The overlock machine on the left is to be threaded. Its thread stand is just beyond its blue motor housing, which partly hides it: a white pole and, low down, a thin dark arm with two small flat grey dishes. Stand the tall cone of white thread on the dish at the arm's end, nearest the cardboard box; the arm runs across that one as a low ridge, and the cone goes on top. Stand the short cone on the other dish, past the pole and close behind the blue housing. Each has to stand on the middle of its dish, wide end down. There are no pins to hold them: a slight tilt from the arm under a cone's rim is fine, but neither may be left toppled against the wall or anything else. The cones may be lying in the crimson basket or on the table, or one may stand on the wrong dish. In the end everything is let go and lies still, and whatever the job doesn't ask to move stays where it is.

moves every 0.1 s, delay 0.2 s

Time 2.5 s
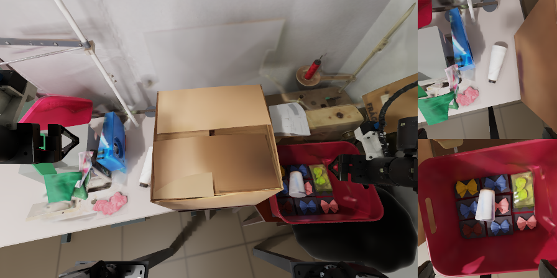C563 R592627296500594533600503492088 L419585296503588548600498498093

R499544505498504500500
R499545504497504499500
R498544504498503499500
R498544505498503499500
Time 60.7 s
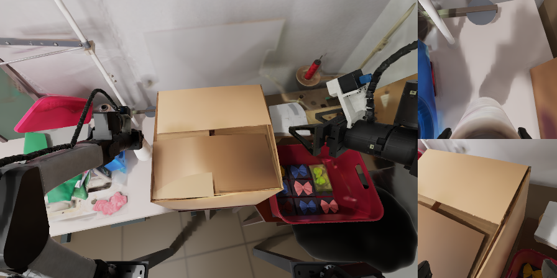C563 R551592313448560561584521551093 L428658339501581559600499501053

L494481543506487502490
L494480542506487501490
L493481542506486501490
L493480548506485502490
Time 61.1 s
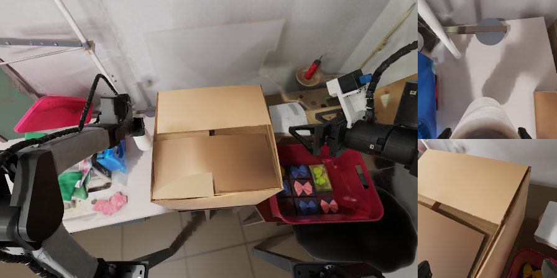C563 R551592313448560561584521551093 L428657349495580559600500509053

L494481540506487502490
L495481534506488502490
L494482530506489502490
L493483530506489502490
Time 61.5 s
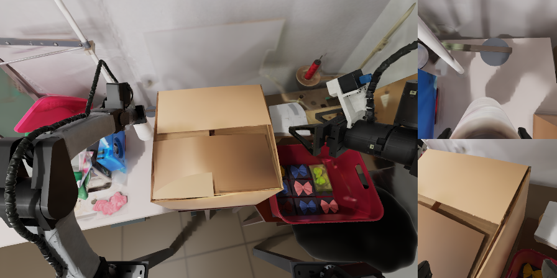C563 R551592313448560561584521551093 L427655360489580559598500518053

L494483527506490502490
L495483524506491502490
L496483522506492502490
L496483521507493502490
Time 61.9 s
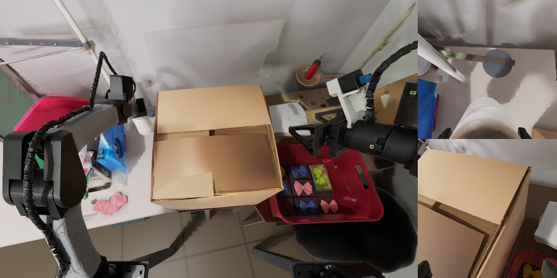C563 R551592313448560561584521551093 L426654367485580558597500525053

L497483520507493502490
L496483520507493502490
L496482521507493502490
L496483519507494502490
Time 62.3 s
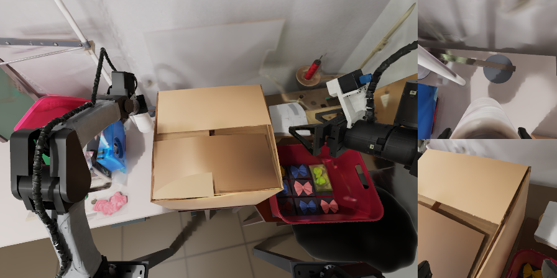C563 R551592313448560561584521551093 L426654369483580558596500528053

L497483515507494502490
L497484513507495502490
L497484512507495502490
L497484513507496502490
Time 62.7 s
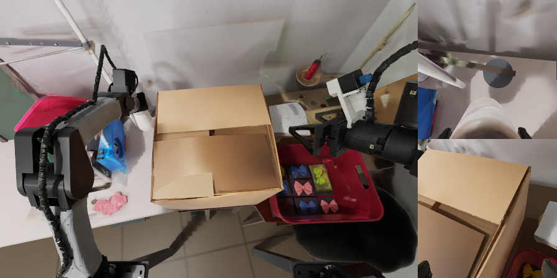C563 R551592313448560561584521551093 L426653371482580558596500530053

L497484513507496503490
L498485512506497502490
L498489510505498501490
L498493507504498501490
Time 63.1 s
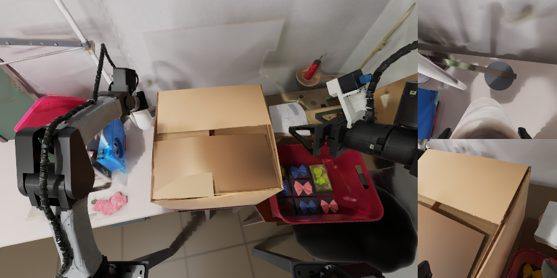C563 R551592313448560561584521551093 L425651372480578559595501532053

L499497503
L499500501
hold
hold
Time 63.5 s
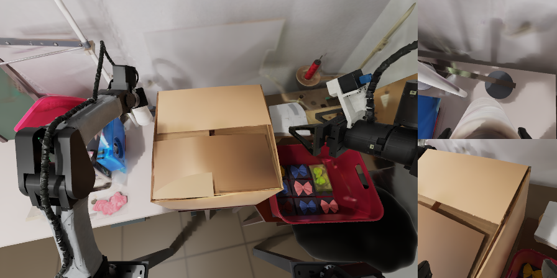C563 R551592313448560561584521551093 L425649374477575562594501534053

hold
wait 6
L502503514
L504505529
L504505530
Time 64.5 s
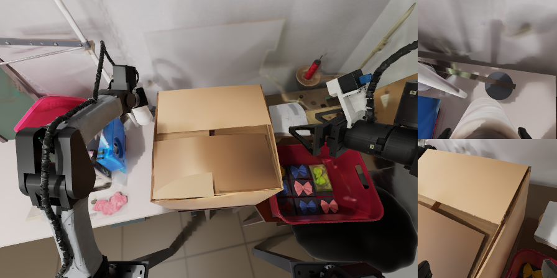C563 R551592313448560561584521551093 L425649375477575562594500534053

L504505528
L502505521497500500490
L502504523
L501504513497500500490
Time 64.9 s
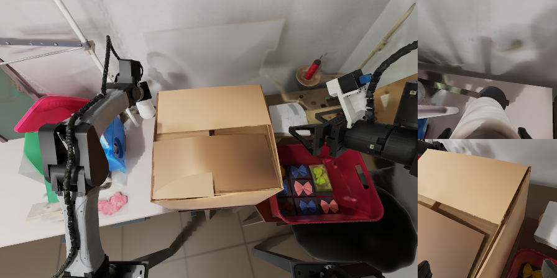C563 R551592313448560561584521551093 L426652386478574564594500533053

L500509505495500500490
L500512500495500500490
L500512502496500500490
L500511501497500500490
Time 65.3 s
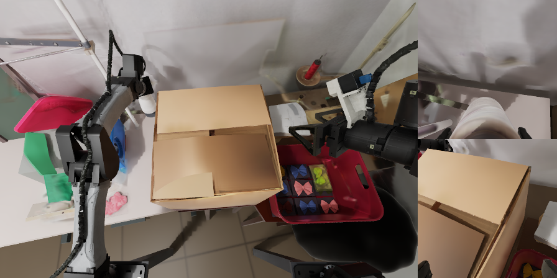C563 R551592313448560561584521551093 L427653392478574564594500533053

L500509500
L500507499
L500505500
L500506501
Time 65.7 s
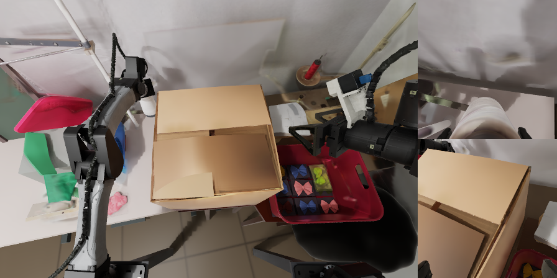C563 R551592313448560561584521551093 L427658393478575562594501533053

L500507501
L500505501
hold
L500498502
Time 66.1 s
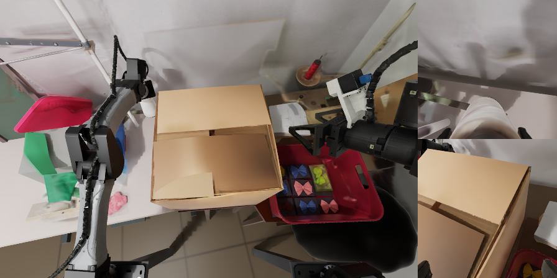C563 R551592313448560561584521551093 L427660393478576561594501533053

hold
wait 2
L500498501
L500498501
hold
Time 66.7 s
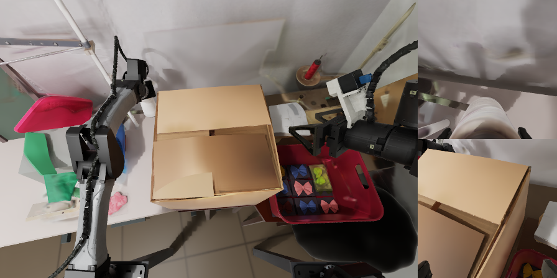C563 R551592313448560561584521551093 L427660393478576561594501533053

hold
hold
hold
hold
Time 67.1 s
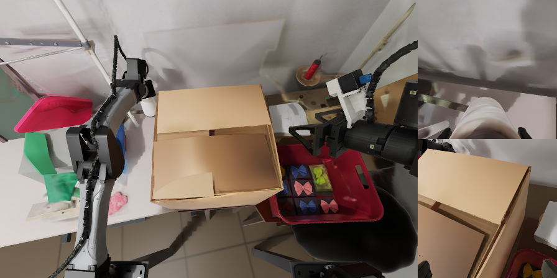C563 R551592313448560561584521551093 L427659393478575562594501533053

L500501501
L500501502
L500502502
L500504499
L500505498
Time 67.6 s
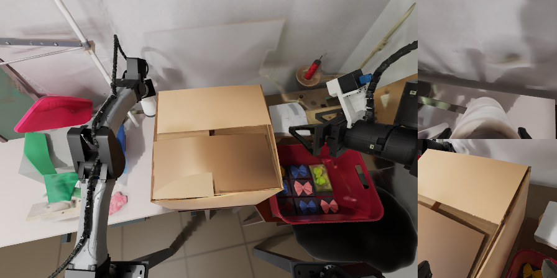C563 R551592313448560561584521551093 L427659394478575563594500533053

L500504497
L500504498499500499526
L500503498499500499526
L500503498499500499523
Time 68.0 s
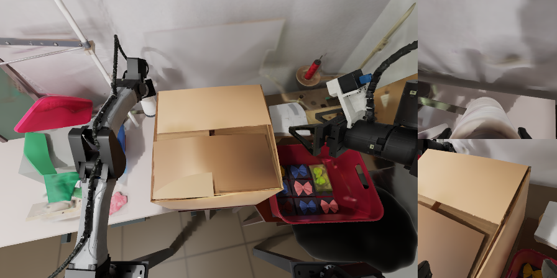C563 R551592313448560561584521551093 L427659394478575562594500533054

L500504496
L500505496
L500504496
L500504496
L502496489
L504487481
L504470474499503500500
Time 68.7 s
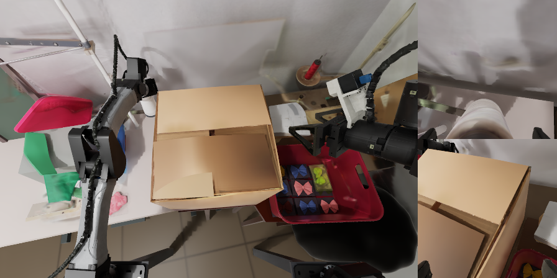C563 R551592313448560561584521551093 L427660394478575563594500533078

L504443477505507500500
L501425479510512500500
L497422478511517500500
L493429474510519500500
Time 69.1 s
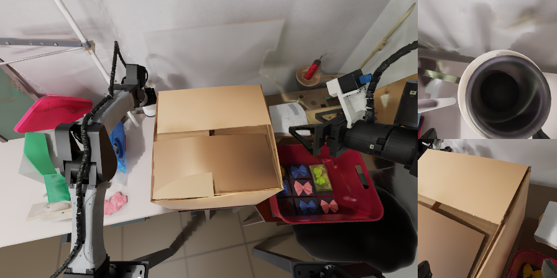C563 R551592313448560561584521551093 L427660382480581556595502531078

L489438471508521501500
L490458482506515501500
L496474494504511501500
L502487502503508501500
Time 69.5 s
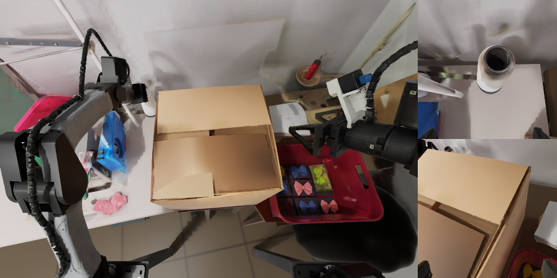C563 R551592313448560561584521551093 L424639371491577564599499515078

L503495501501506501500
L502495501501504502500
L501495501502503502500
L500495501
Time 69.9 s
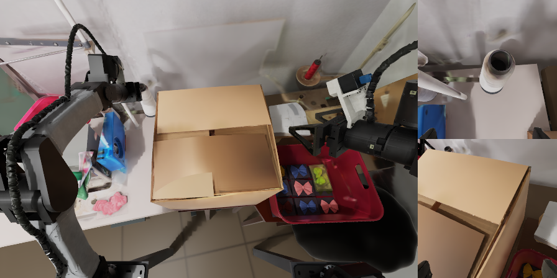C563 R551592313448560561584521551093 L424637371494576565599499511078

L500495501
L499494501
L499494501
L500495500
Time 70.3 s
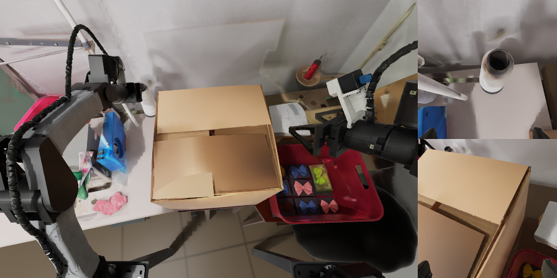C563 R551592313448560561584521551093 L424637372494575566600500509078

L500495500
L500496500
L499498500
hold
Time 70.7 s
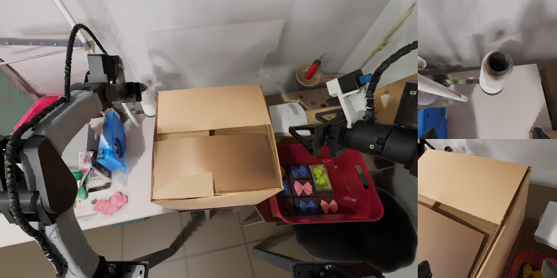C563 R551592313448560561584521551093 L424636372494574567600500509078

hold
hold
hold
hold
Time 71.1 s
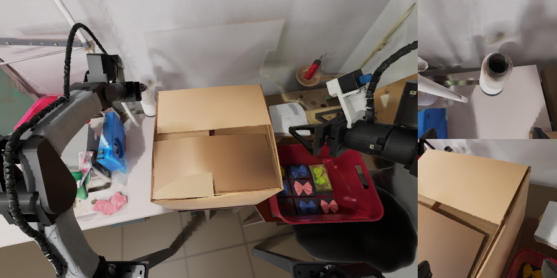C563 R551592313448560561584521551093 L424635372494574567600500509078

hold
hold
hold
hold
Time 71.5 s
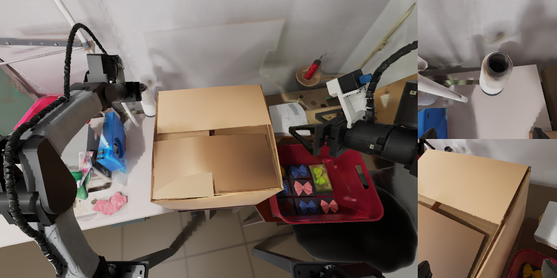C563 R551592313448560561584521551093 L424635372494574567600500509078

hold
hold
hold
hold
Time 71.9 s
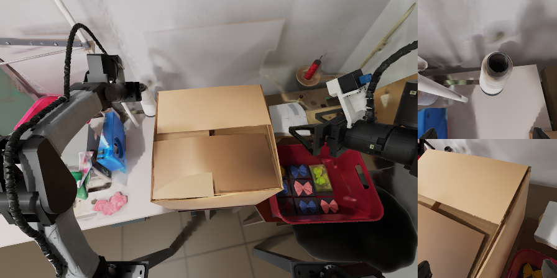C563 R551592313448560561584521551093 L424635372494574567600500509078

done
